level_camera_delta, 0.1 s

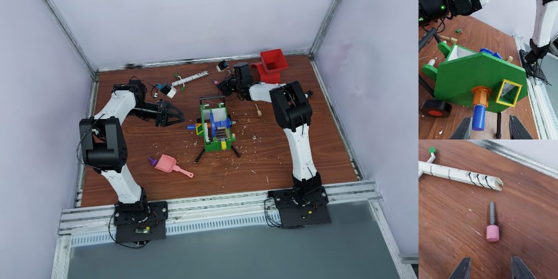R 42 896 765, -52 59 62, 77 1 64, 36. L -123 752 488, 94 34 -2, 14 -43 -89, 34. Camera 936, -2 89 46, 100 2 0

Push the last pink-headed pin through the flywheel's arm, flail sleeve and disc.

R499502502502499496501 L500500500500500500501
